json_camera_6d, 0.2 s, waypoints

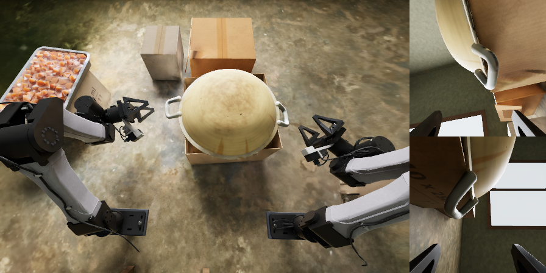R 377 -46 574, -69 -67 26, -1 -35 -94, 84. L -215 -110 602, 96 -25 10, -8 11 99, 84. Camera 762, -1 -34 -94
{"right": {"position": [0.377, -0.046, 0.574], "rotation": [-0.721, 0.654, -0.232, -0.013, -0.347, -0.938], "gripper": 0.084}, "left": {"position": [-0.215, -0.110, 0.602], "rotation": [0.259, 0.962, -0.083, -0.075, 0.106, 0.992], "gripper": 0.084}}

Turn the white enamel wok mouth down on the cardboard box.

{"right": {"position": [0.376, -0.044, 0.578], "rotation": [-0.718, 0.653, -0.242, -0.007, -0.355, -0.935], "gripper": 0.085}, "left": {"position": [-0.215, -0.110, 0.602], "rotation": [0.263, 0.962, -0.081, -0.077, 0.105, 0.992], "gripper": 0.085}}
